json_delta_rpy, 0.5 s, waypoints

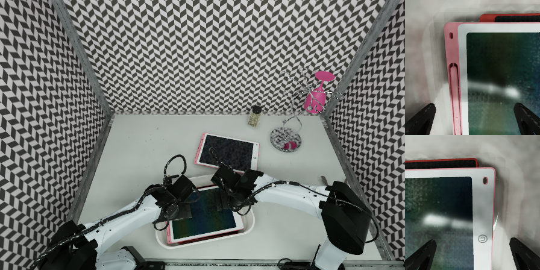R 230 -32 55, 24 6 -97, 19 -98 -2, 87. L 184 186 56, 23 4 -97, 19 -98 0, 88. Camera -120 75 882, 63 0 -77, 1 -100 0

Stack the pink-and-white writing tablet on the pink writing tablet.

{"right": {"position": {"x": -3.0, "y": 3.3, "z": -26.7}, "rotation": {"roll": 1.9, "pitch": 0.4, "yaw": 0.5}, "grip": 0.96}, "left": {"position": {"x": 1.2, "y": 5.4, "z": -23.1}, "rotation": {"roll": -1.2, "pitch": -0.6, "yaw": 0.7}, "grip": 0.97}}
